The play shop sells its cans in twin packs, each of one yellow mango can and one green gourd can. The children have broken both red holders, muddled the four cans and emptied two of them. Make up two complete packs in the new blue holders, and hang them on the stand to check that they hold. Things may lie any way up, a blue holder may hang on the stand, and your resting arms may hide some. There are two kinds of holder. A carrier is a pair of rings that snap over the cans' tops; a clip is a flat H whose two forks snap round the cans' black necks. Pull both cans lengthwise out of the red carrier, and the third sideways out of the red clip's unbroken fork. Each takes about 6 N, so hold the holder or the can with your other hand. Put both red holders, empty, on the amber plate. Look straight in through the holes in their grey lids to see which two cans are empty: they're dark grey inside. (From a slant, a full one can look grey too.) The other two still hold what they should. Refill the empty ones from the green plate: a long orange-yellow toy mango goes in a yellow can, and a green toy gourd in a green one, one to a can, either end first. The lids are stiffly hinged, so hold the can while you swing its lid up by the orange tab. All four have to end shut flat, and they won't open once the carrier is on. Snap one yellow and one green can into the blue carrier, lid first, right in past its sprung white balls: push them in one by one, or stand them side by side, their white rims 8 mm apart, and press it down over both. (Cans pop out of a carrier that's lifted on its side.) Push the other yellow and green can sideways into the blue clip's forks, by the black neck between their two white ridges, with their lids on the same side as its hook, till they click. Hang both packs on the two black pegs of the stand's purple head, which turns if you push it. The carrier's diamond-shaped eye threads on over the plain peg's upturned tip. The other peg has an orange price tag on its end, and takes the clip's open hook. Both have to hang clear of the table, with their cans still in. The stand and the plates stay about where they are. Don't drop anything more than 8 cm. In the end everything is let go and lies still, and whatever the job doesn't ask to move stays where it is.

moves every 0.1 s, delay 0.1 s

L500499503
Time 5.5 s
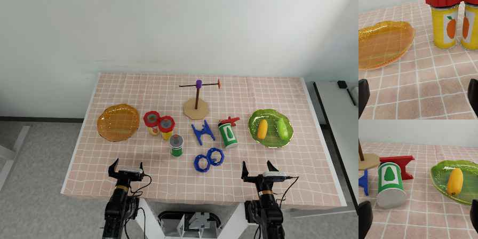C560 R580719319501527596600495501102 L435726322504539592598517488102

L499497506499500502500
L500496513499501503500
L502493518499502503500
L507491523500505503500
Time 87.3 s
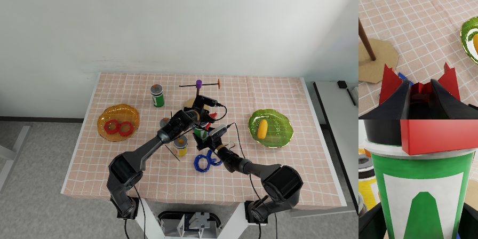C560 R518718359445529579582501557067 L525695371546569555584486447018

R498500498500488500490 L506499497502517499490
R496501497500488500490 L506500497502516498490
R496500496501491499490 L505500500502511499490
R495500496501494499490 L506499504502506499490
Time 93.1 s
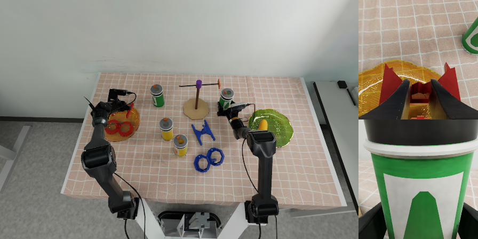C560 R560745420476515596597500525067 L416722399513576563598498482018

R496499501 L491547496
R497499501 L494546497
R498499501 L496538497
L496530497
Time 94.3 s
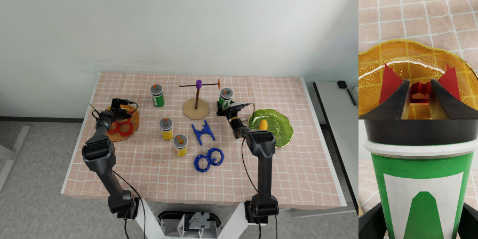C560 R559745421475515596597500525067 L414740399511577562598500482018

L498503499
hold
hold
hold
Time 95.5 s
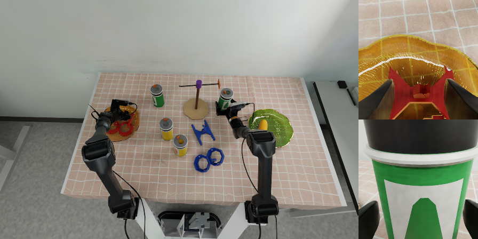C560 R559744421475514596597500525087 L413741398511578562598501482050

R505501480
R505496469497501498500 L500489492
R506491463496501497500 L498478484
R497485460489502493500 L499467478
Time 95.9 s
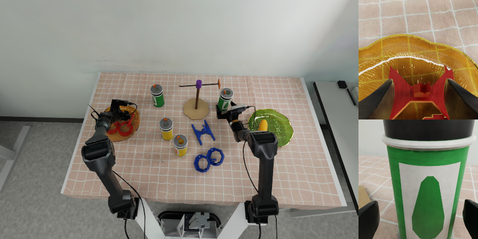C560 R559744414475518595597500525087 L413740397511578562598500482050

R489481458482504491500 L500461478500499501500
R479483451476502491500 L514481472497498507500
R474488444473500492500 L527503465494496512500
R468490441472496495500 L542516463498499515500
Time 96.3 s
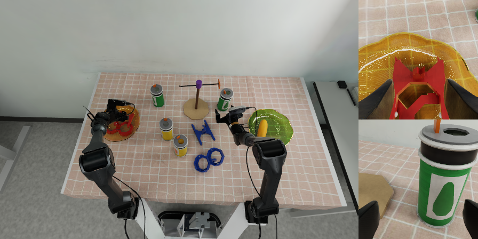C560 R554735400479536591597496524087 L414731389507579561599503484050

R463489441472493497500 L550515466504502516500
R457494444471491498500 L558506470513508512500
R454500447470490498500 L564497474518513507500
R460514456471493494500 L562492476520517501500
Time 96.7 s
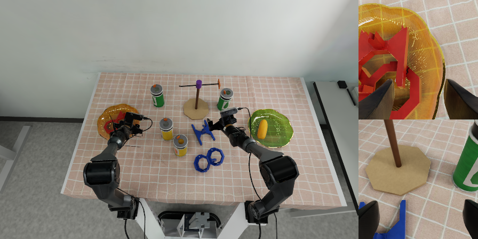C560 R540730382473562574594501533087 L430738375498578562596519479050

R477515473480497494500 L546490484516514497500
R484523479481500491500 L553489481516518493500
R491525486484501489500 L562489471515523489500
R493526487485502488500 L569489461515527485500
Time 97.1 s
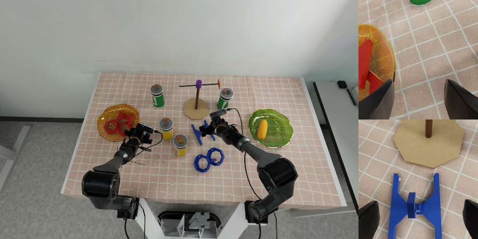C560 R530733372474579556593504538087 L446737366510567573592522467050

R498519491490502491500 L569491454511529482500
R502512496494502495500 L569491450508530481500
R502507499497502497500 L569495453505530482500
R502506500 L569498456503530483500
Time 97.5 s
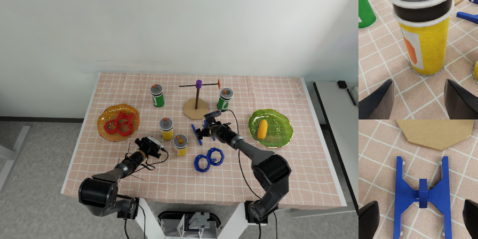C560 R528737370480586548593501537087 L465736351543556571581511442050

R502506500 L559499466502526486500
R502506500 L547501473502521489500
R502505500 L529500482501513493500
R501502500 L516499489501508496500
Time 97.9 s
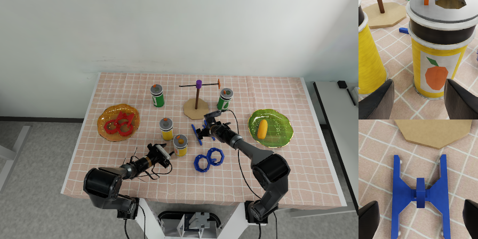C560 R529738370482586547593500536087 L482737341567547558565502424050

L509499493500504498500
L507500494500503499500
L506500494500503499500
L504500495
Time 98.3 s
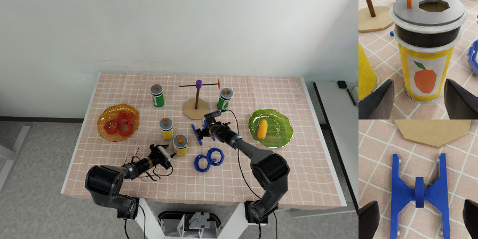C560 R529738370482587547593500536087 L484736340569545556562501422050

L503500496
L503500497
L502500498
hold
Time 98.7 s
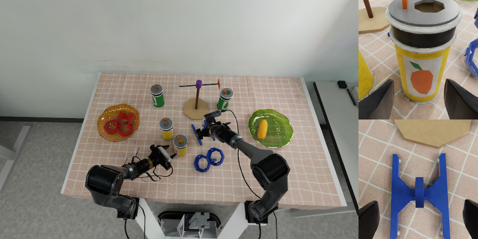C560 R529738370482587547593500536087 L485736339570545555561501421050

hold
hold
hold
hold
R497508504500500500460 L500500500500500500540
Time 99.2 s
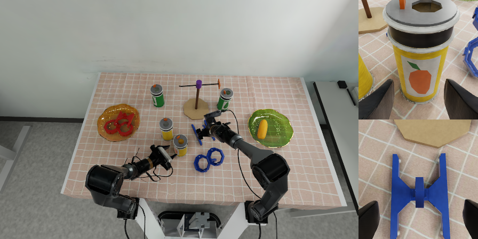C560 R529738370482587547593500536087 L485736339571545555561501421050

R495517508500499501460 L500500500500500500540
R493521511500499501470 L508504507500500499533
R492519513501499501489 L516508514500500499514
R492517514 L521508521501499499505
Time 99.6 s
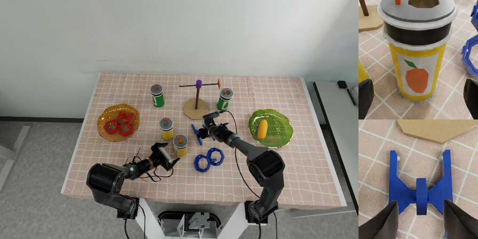C560 R528744371483588545593500536044 L487738338571546553560499420095

R493515514503500502500 L521506526503498499500
R495509510503500502500 L520506526503498499500
R497503507502500502500 L519506524503498499500
R497498505 L513502518502498499500
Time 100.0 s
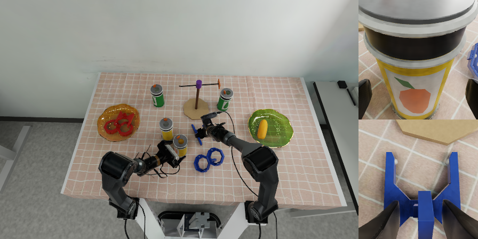C560 R526750374483588545593499536043 L493742343571546553560499420098

R498497504 L507498512
R498497503 L502496509
R498498503 L501496507
R499498503 L501496507
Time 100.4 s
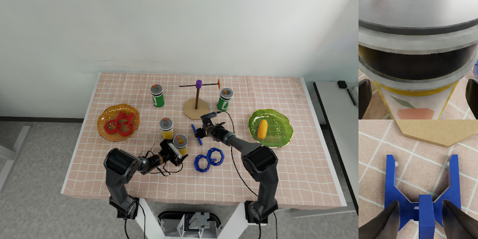C560 R526750374483587546593499537043 L496744346571546553560500420098

R500499502 L501496507
L500497506
L500499503
hold
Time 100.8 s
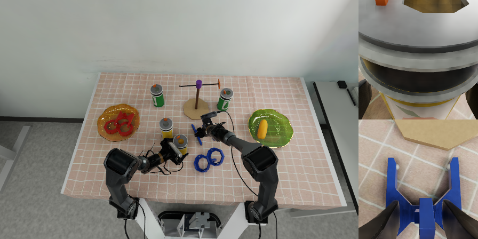C560 R526749375482587546593500537043 L496743347571544554561500421098

hold
hold
hold
R500500500500500500460 L500500500500500500460
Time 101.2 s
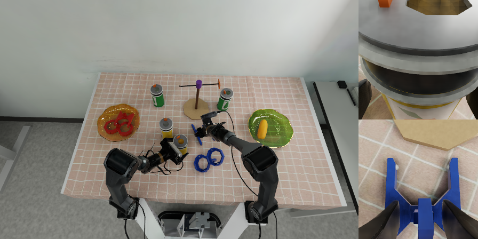C560 R526749375482587546593500537043 L496743347571544555561500421098

R500500500500500500460 L500500500500500500460
R500500500500500500473 L500500500500500500460
R500500500500500500483 L500500500500500500460
R500500500500500500483 L500500500500500500460
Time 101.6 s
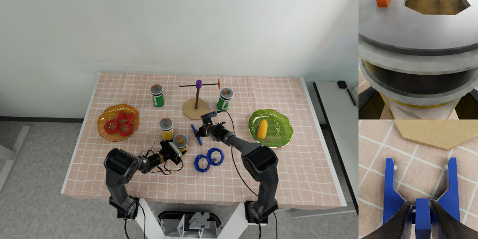C560 R526749375482587546593500536018 L496743347571544555561500421067

R500500500500500500483 L500500500500500500460
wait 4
R500487499
R500475498
R500459487499495498490
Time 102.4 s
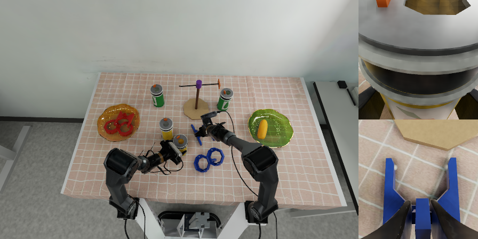C560 R526749375482587546593500537018 L496743347571544555561500421067

R499445477499490497490
R497442461498483497490
R495445450496479498490
R496452440496475499490
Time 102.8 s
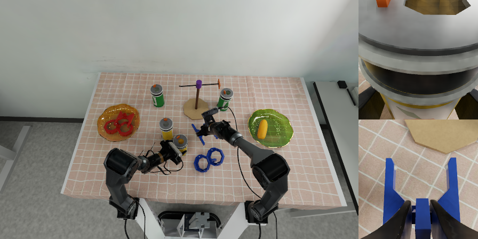C560 R526732368479588543588499547018 L496743347571544555561500421067

R498459434496472500490
R502465433499471500490 L501493501
R503467434501470501490 L502487502
R498474448501475501490 L509482507500496500490
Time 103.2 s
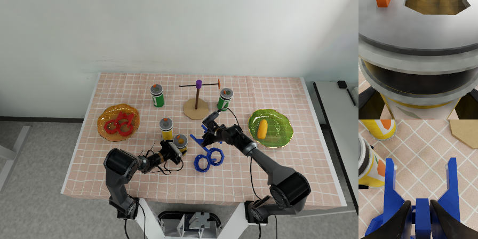C560 R525718349467588533571500571018 L496742348570545555561500421067

R492481462501479501490 L517477512501494498490
R485489481500488501490 L521475513502493496490
R481495495500494500490 L518476512502493494490
R485496499 L512481508502495495490
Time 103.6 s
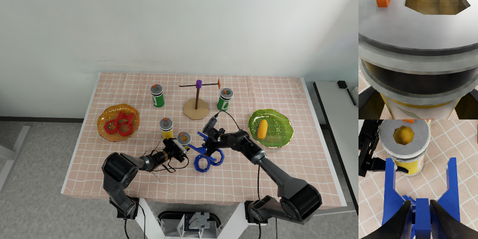C560 R522712339459587527555499584018 L500740350566547558566500424067

R491498500 L506484505503498496490
R497499499 L503485504503499497490
R499499499 L503485503504500497490
R499499498 L504486503504500497490
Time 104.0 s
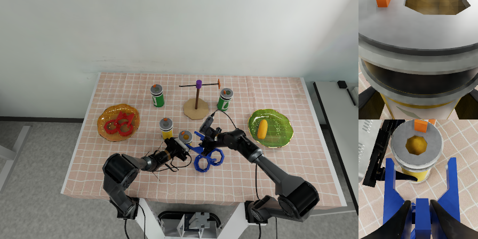C560 R519712340459587527554500584018 L502739351565548559568498427067

R499498498 L504486503504501497490
R499499499 L504487502503501497490
L503490502502501498490
L502494501
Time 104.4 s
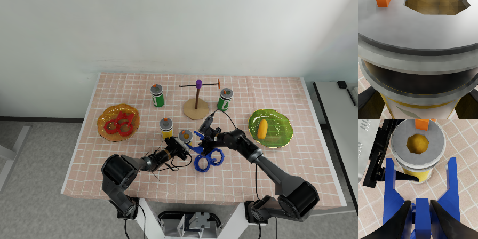C560 R519711340459587527554500584018 L502737351565545561568499427067

L501498500
hold
hold
hold
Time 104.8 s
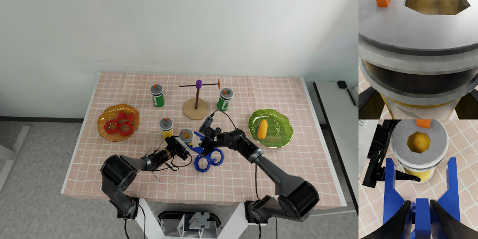C560 R519711339459587527554500584018 L503735351566544560567500426067

hold
R497499501500500501490
R495499502499500501490
R492499503
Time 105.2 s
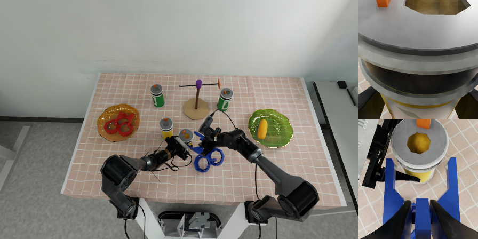C560 R519711340459587526554500584018 L503735351567544560567499426067

R491499504
R494499502
R497500501
hold
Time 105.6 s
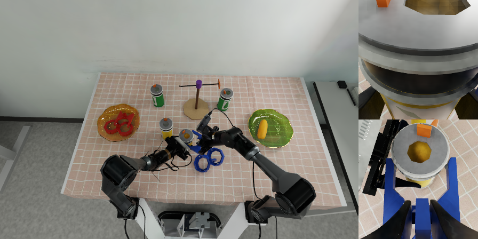C560 R517711341459587526554500584018 L503735351567544560567499426067

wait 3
R498499501500500502490
R495499502499500503490
R494498503500500503490 L501500499501501500490
R492497505501500503490 L502500498
R490494508503500504490 L506499495502504501490
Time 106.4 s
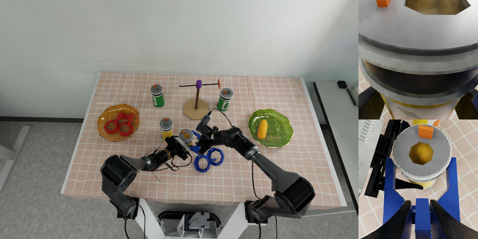C560 R516712341458587525554502584018 L503735351566544560567499426067

R486491510504500505490 L509499492503505502490
R484492511503500505490 L507500493503505502490
R481492512503500504490 L506500494503504502490
R479493513503500504490 L506500494503504502490
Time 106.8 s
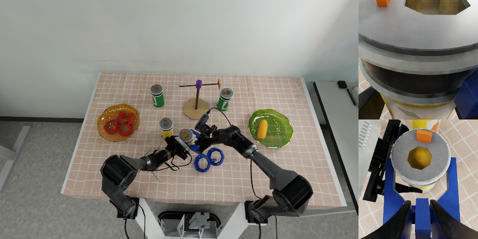C560 R514712342457587525554502584018 L503735352566544561568499427067

R478493512502501504490 L506500494503504502490
R484493509502501503490 L506500494502504502490
R489494507502501503490 L506500494502504502490
R495496503 L503501497501502501490
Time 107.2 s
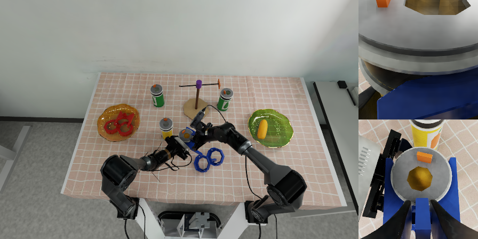C560 R509711345456586525554503584018 L503735351567544561567500426067

R498498501501500501490 L500502499500500500490
R499499501 L499502500
R499500500 L498502501499499500490
L499502500
L499502500
L499502500
L499502499
L500502499
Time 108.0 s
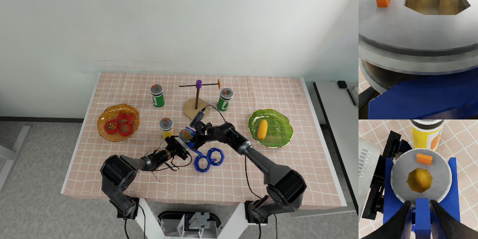C560 R509711345456586525554503584018 L503735351567544560567499426067

hold
hold
hold
hold
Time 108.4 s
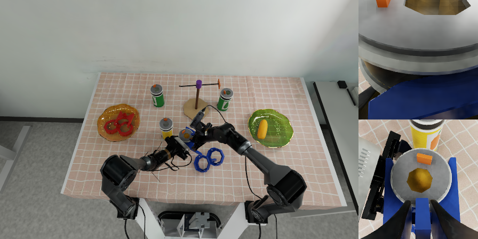C560 R509711346456586526554502584018 L503735351566544560568499426067

R500498500500500500540
R500499500500500500540
R500499500500500500540
R500499500500500499540
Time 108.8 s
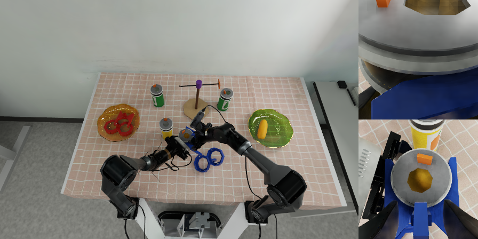C560 R509711345456586526554502584045 L503735351566544560568499426067

R500499500500500499538
R500499500500500499523
R501500500499499499508
R499500498
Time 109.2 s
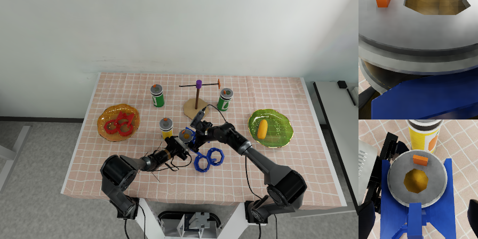C560 R509711346456586527554501584097 L503736351566544560567500426067

R499501497
R500503497
R500503498
R500503498
R500503498
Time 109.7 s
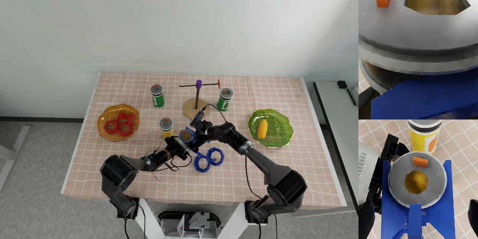C560 R509710346456586527554501584098 L503736351566544560567500426067

R500502498
R500502498
R500502498
R500502499
hold
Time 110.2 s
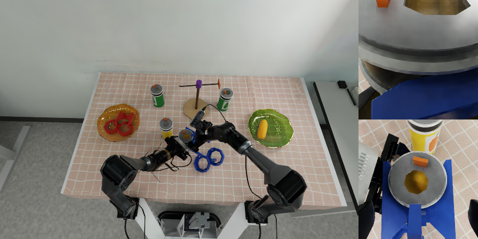C560 R509710346456586526554502584098 L503736351566544560567500426067

hold
hold
R507493502
R515484505
R522471507501502501500
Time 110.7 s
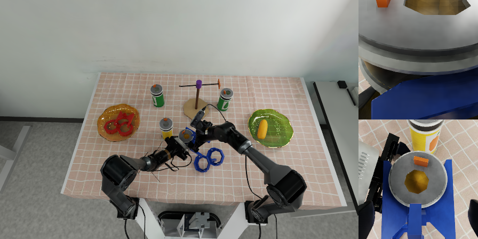C560 R510710346456586525553503585098 L503736351566544560567500426067

R526458508504505503500
R522449522509515510500
R517447532513523516500 L499501499
R511474553514526517500
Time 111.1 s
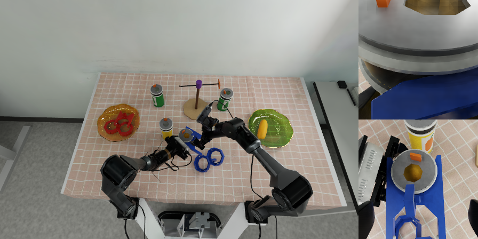C560 R515700346454584528557504582098 L503735352566544561568499426067

R508499570516526515500
R514523578516525511500
R519535580515524509500
R528538576516524507500
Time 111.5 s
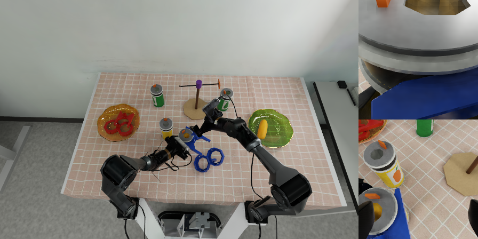C560 R516700362452573548573503568098 L503735352566544561568499426067

R534536573517524506500
R543535567519524503500
R550535563520524502500
R559534555521524500500
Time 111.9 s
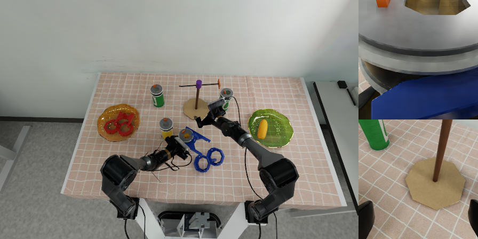C560 R527719385464562570589499546098 L503735352567544560568499426067

R564532549522524499500
R564524547522525503500 L511494504500503497490
R563517548521527508500 L522488508499507495490
R553507541519523511500 L535477518500512492490
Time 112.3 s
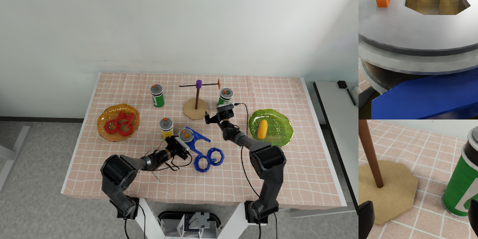C560 R545734398486549586597492521098 L504735352568544559566498425067

R545500534517519512500 L542470526500515491490
R528490523513512508500 L538466533502516493490
R516485515510506505500 L531465537503516495490
R509483509508503502500 L517465541503515497490
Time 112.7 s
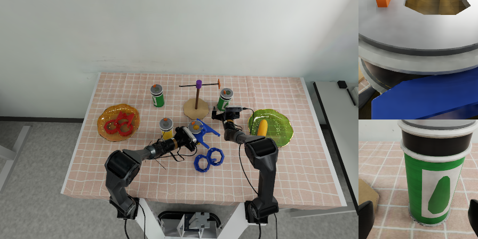C560 R556740406499539592600500502098 L516727358579537548554493416067

R508484508507502501500 L508465543504514499490
R508486507506501501500 L496469541503511502490
R508486507506501501500 L489473538503510504490
R506489505505501501500 L486481530502507505490
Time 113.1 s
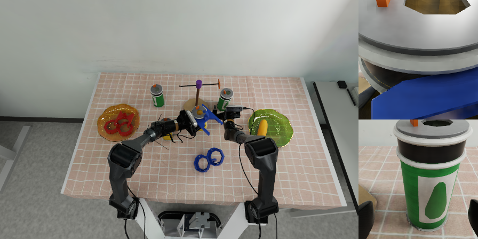C560 R557738407500537593600500500098 L521716373587534537540496409067

R503492504503500500500 L486487525501504505490
R500495502 L491493515500501503490
R500497501 L496495508
L499496505
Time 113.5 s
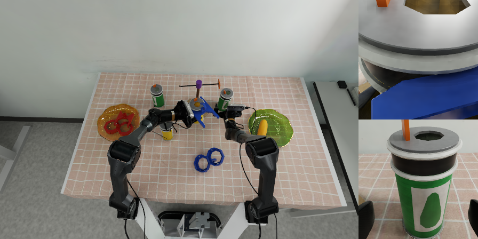C560 R559736408500533594600501499098 L517712381587539531534500406067

L500495505
L500494505
L500494506
L500495505
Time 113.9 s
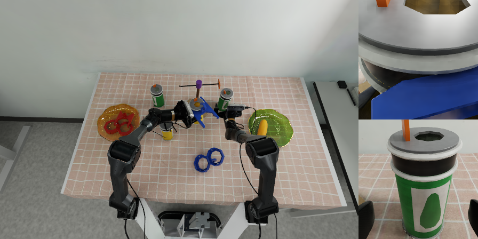C560 R559736408500533594600501499098 L517713381587539530533499406067

L499496504
L499498503
L499499502
hold
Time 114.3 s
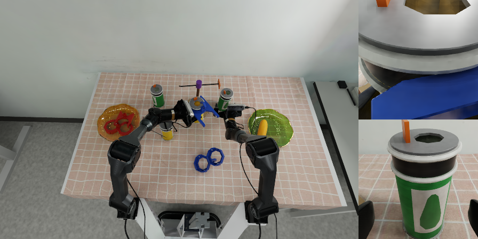C560 R559735408500533594600501499098 L517711382587538531534500406067

hold
hold
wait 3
R501503509
R501506518
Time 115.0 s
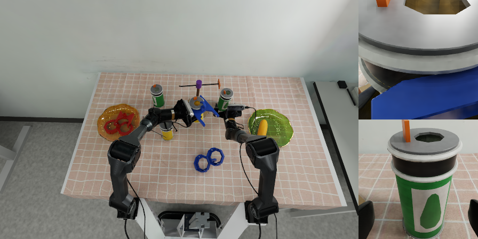C560 R559735409500533594600501499098 L517711382587538532534499406067

R501509523
R501515523
R500516521
R499515519
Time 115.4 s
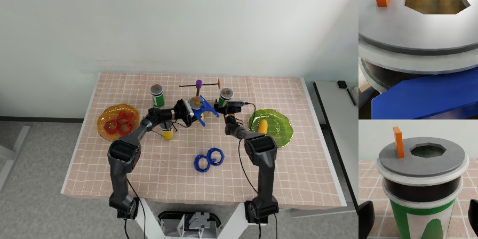C560 R559736416500532595600502499098 L517711382587538532534499406067

R499512512
R499510505
R500509501
R500508500
